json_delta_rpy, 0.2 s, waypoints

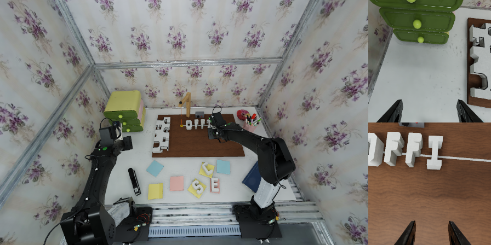R 419 -148 102, 55 3 -84, 7 -100 1, 40. L 323 361 186, 70 10 -71, 14 -99 0, 68. Camera -124 35 866, 64 0 -77, -2 -100 -2

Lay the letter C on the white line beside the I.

{"right": {"position": {"x": -40.7, "y": 12.1, "z": -0.9}, "rotation": {"roll": 0.6, "pitch": -1.5, "yaw": 5.4}}, "left": {"position": {"x": -0.2, "y": 0.0, "z": -0.3}, "rotation": {"roll": 0.0, "pitch": 0.1, "yaw": 0.0}, "grip": 0.71}}
